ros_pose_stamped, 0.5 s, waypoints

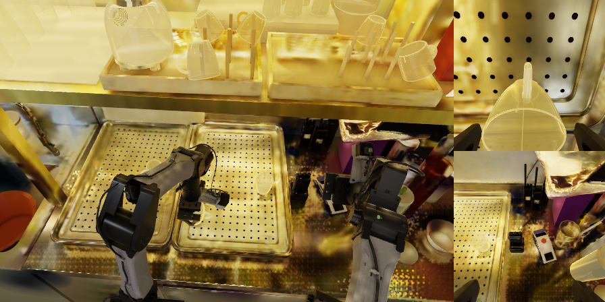R 274 -280 345, 83 -3 -56, -3 -100 0, 92. L 294 131 111, -3 1 -100, -100 0 3, 92. Camera -184 -6 940, 67 4 -74, 7 -100 1
right_pose: {position: {x: 0.2741, y: -0.2798, z: 0.3447}, orientation: {x: 0.882, y: -0.016, z: 0.471, w: 0.007}}
right_gripper: {position: 0.0920}
left_pose: {position: {x: 0.2936, y: 0.1312, z: 0.1106}, orientation: {x: 0.706, y: -0.708, z: -0.013, w: 0.006}}
left_gripper: {position: 0.0920}

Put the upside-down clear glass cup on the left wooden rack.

right_pose: {position: {x: 0.2741, y: -0.2798, z: 0.3448}, orientation: {x: 0.882, y: -0.016, z: 0.471, w: 0.006}}
left_pose: {position: {x: 0.2957, y: 0.1303, z: 0.1076}, orientation: {x: 0.707, y: -0.707, z: -0.007, w: 0.002}}
